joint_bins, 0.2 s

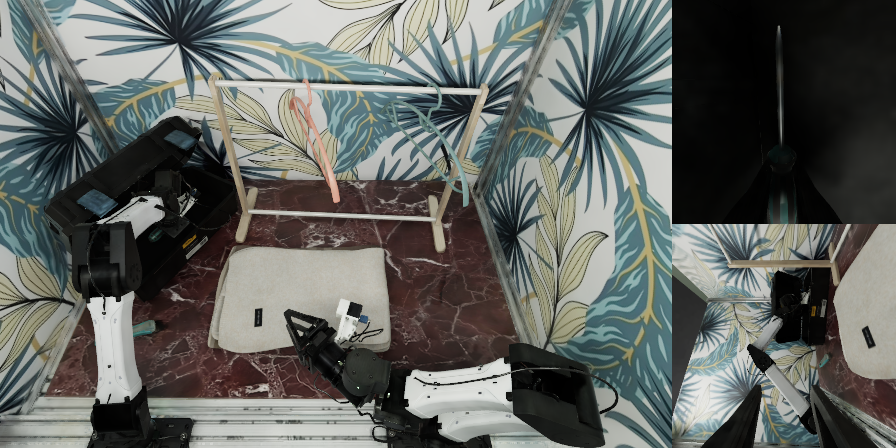R joints 76 62 13 51 30 88, 160 -11 212, 69 73 2, 2 1 -100, 48. L joints 4 135 107 -33 -22 40, 552 403 26, 40 39 -83, -40 -74 -54, 21. Camera -144 -86 884, 63 -1 -77, 0 -100 1

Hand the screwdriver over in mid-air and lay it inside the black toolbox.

128 128 128 128 128 128 138 128 128 128 128 128 128 0
